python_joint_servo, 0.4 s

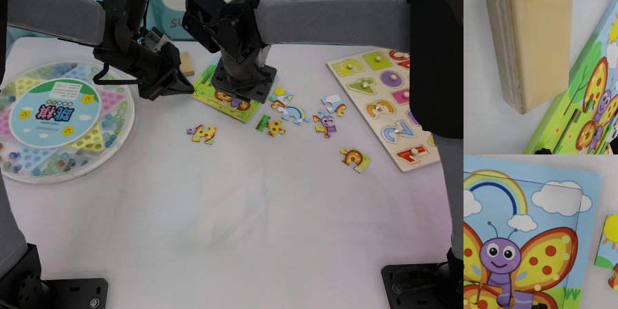R joints 45 128 101 -52 21 68, 372 -19 32, 36 -13 -92, -42 -91 -4, 0. L joints -15 119 73 -20 37 -35, 403 97 17, 15 -66 -74, 14 -72 67, 0. Camera -61 44 533, 50 -5 -86, -5 -100 3
right.servo_j([0.786, 2.231, 1.755, -0.904, 0.363, 1.187])
right.gripper.move(0.000)
left.servo_j([-0.267, 2.080, 1.277, -0.341, 0.648, -0.618])
left.gripper.move(0.000)

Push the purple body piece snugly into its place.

right.servo_j([0.786, 2.272, 1.760, -0.907, 0.359, 1.185])
left.servo_j([-0.269, 2.088, 1.286, -0.368, 0.630, -0.618])
